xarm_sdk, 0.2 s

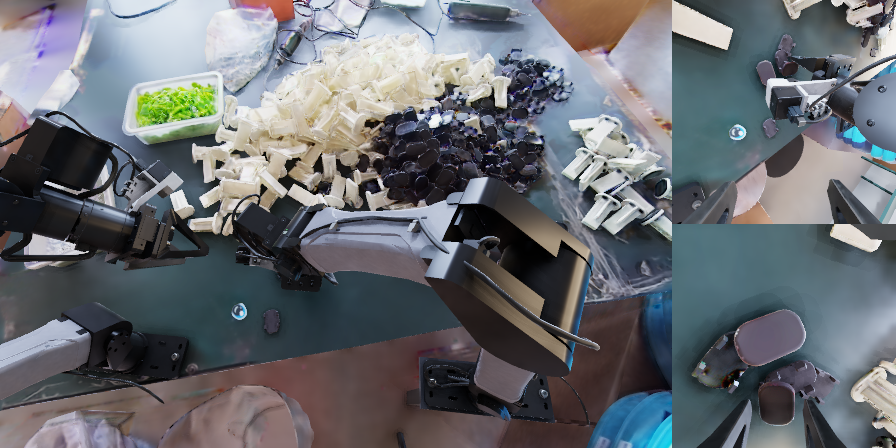R 192 15 28, 34 11 -94, 94 0 34, 41. L 131 166 184, 9 -62 -78, -4 -79 62, 66. Camera -50 -91 632, 48 8 -87, 9 -99 -4
right.set_servo_cartesian([191.9, 15.3, 27.9, 160.2, -5.9, 92.1])
right.set_gripper_position(383)
left.set_servo_cartesian([130.5, 166.4, 184.2, 141.8, -5.4, 1.4])
left.set_gripper_position(611)

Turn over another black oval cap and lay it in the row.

right.set_servo_cartesian([191.5, 15.3, 24.4, 160.2, -5.1, 92.6])
left.set_servo_cartesian([130.6, 166.3, 184.4, 141.7, -5.5, 1.4])
left.set_gripper_position(619)
